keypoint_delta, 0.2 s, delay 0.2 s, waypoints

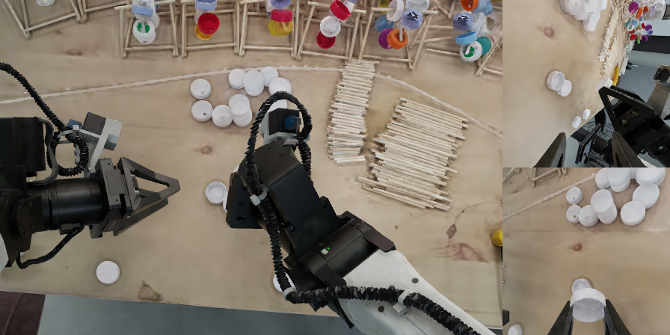R -8 619 182, -38 74 55, 91 41 7, 28. L -113 593 158, 84 49 23, 46 -87 18, 43. Camera 699, 0 95 31, 100 0 0

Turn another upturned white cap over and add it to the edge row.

R523492503456442503436438533 L509507495505436517531456519
